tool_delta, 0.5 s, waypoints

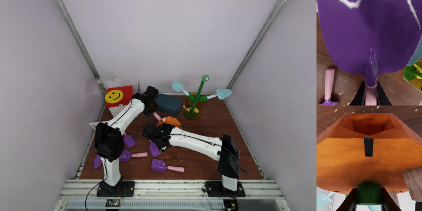R 61 637 341, 28 66 70, -93 1 36, 32. L -45 638 478, 15 91 38, 75 -35 56, 18. Camera 800, -1 77 64, 100 1 0

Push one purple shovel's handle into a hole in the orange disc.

R499501500499499501468 L496503491497498501482
